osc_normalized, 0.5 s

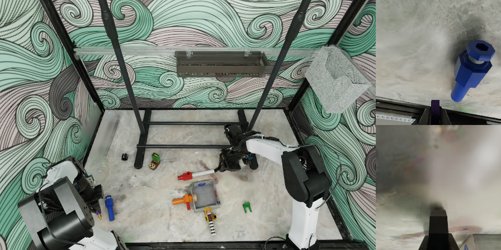R 341 -96 33, -6 37 -93, -98 -20 -1, 14. L 154 422 62, -28 -14 -95, 44 -90 1, 7. Camera -52 74 844, 63 -1 -78, -1 -100 1

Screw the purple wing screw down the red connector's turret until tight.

[0.000, 0.000, 0.000, 0.000, 0.000, 0.000, 1.00, 0.178, -0.403, 0.081, 0.094, -0.302, -0.072, 1.00]
